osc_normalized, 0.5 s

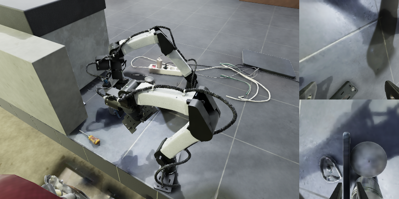R 349 5 94, -19 41 -89, 98 -3 -22, 20. L 147 172 147, -6 -48 -88, -54 -73 43, 94. Camera -60 690 773, 24 -70 -67, -95 -32 0

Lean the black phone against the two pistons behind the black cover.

[-0.023, -0.012, 0.366, -0.013, -0.321, -0.002, 0.59, 0.000, 0.000, 0.000, 0.000, 0.000, 0.000, -0.99]
